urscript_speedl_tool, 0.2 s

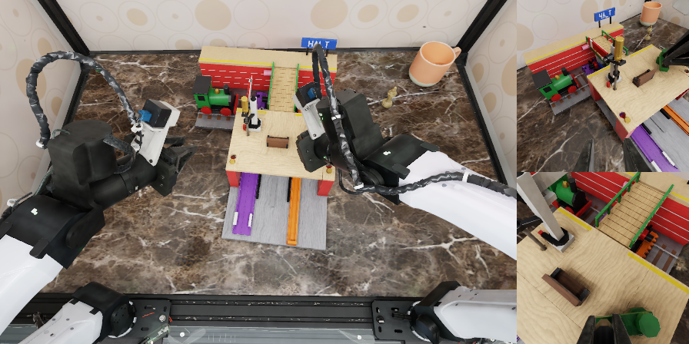R 83 546 341, -34 71 62, 87 -2 49, 15. L -147 480 285, 53 49 69, 78 3 -62, 26. Camera 702, -2 90 44, 100 3 0

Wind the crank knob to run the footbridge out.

speedl(in_tool([0.019, 0.003, 0.017, -0.03, 0.02, -0.01]), a=5) # right
rq_move(222) # right
speedl(in_tool([0.000, 0.000, 0.000, 0.00, 0.00, 0.00]), a=5) # left
rq_move(181) # left
